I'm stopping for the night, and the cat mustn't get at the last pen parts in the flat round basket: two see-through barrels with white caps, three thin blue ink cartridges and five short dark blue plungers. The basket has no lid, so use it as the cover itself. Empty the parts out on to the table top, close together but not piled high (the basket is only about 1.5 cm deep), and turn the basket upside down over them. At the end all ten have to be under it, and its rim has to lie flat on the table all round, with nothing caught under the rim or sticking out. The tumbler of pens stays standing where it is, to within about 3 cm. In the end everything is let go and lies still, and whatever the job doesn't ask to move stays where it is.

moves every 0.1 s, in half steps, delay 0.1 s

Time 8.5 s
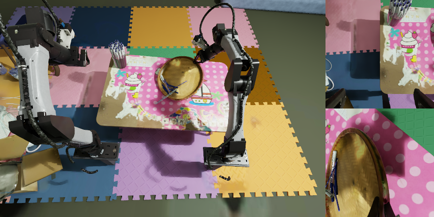C563 R546687422444582514569536562008 L414635371503588547600499496093

R525444515522504478494
R524436516525504476494
R520424514531504470494
R518414510535504465494
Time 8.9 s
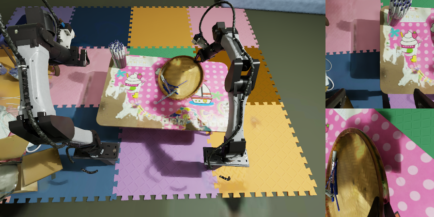C563 R546684422448584517571531564008 L414635371503588547600499496093

R508402502542504461494
R502398496544504457494
R494396490546506456494
R487396487548508455494
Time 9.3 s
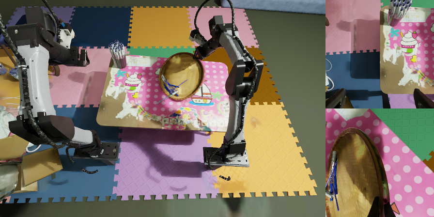C563 R543673418461588528572510569008 L414635371503588547600499496093

R484398481546510456494
R486398480546510456494
R490402483547512458494
R495402484546514461494
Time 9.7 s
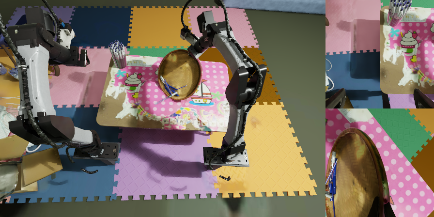C563 R534662412476587542569484571008 L414635371503588547600499496093

R508406493548516460494
R518408503548516460494
R532412514551516460494
R538412521553516459494
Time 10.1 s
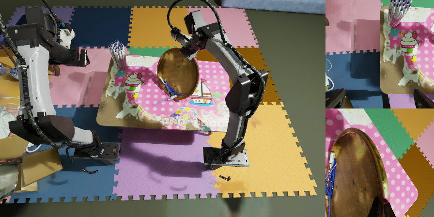C563 R528654407489583554563464569008 L414635371503588547600499496093

R542412524554516458494
R544412527556516457494
R541416522556516457494
R536418518556514457494
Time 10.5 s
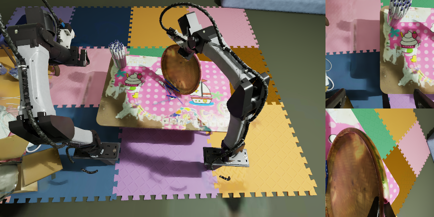C563 R529649408502573568555442561008 L414635371503588547600499496093

R527424510554514461494
R524430505551516465494
R522432501545516471493
R526436505539518479493
